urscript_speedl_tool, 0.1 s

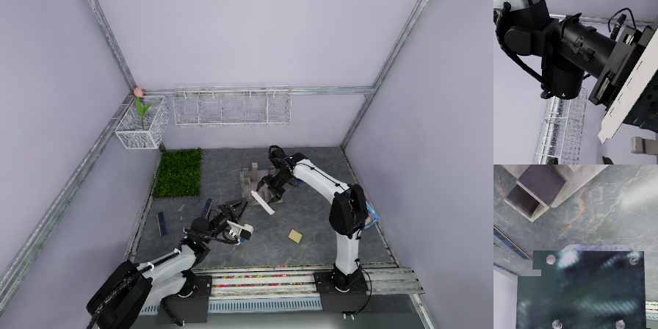R 72 748 429, -56 80 -20, 69 32 -65, 69. L -9 650 348, 75 -16 64, 17 98 5, 25. Camera 889, 0 77 63, 100 0 0

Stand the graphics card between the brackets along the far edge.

speedl(in_tool([-0.005, -0.007, -0.048, 0.11, -0.16, 0.24]), a=5) # right
rq_move(181) # right
speedl(in_tool([0.019, -0.015, 0.021, 0.10, 0.14, 0.32]), a=5) # left
rq_move(186) # left
